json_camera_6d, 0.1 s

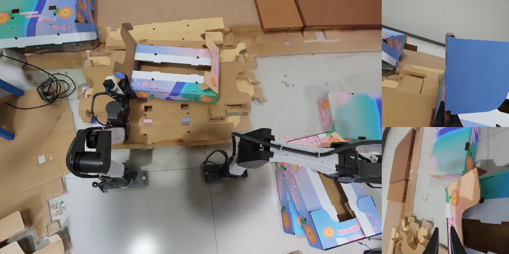R 534 71 771, 49 -35 80, 12 94 33, 13. L -283 -210 922, 2 -97 24, 96 -5 -27, 3. Camera 1017, 3 -36 -93
{"right": {"position": [0.534, 0.071, 0.771], "rotation": [0.865, 0.066, -0.498, 0.120, 0.936, 0.332], "gripper": 0.013}, "left": {"position": [-0.283, -0.210, 0.922], "rotation": [-0.278, -0.237, -0.931, 0.960, -0.047, -0.275], "gripper": 0.003}}

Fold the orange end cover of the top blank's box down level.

{"right": {"position": [0.527, 0.062, 0.768], "rotation": [0.843, -0.071, -0.533, 0.151, 0.982, 0.109], "gripper": 0.004}, "left": {"position": [-0.284, -0.211, 0.919], "rotation": [-0.275, -0.238, -0.932, 0.961, -0.055, -0.270], "gripper": 0.000}}
